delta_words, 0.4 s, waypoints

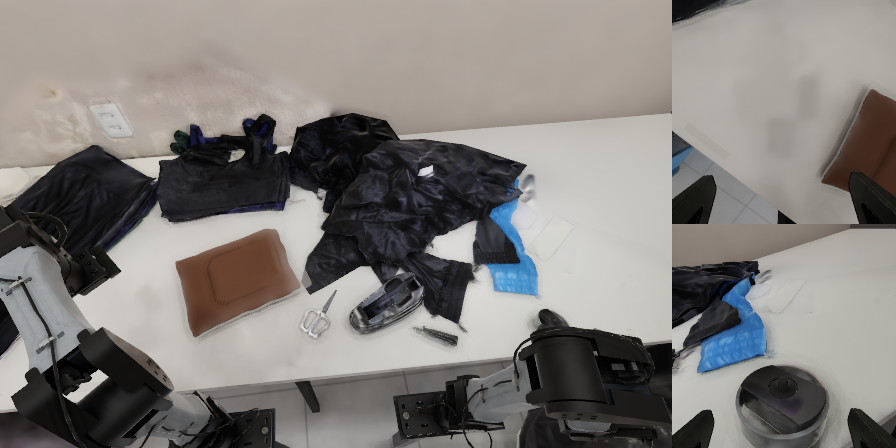R 465 779 235, 27 27 92, 92 20 -33, 91. L -494 625 291, -23 95 22, 69 0 72, 89. Camera 837, -2 82 57, 100 3 0

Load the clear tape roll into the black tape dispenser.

R down 26 away 14 cw 1 tipleft 1 open 1 L open 1
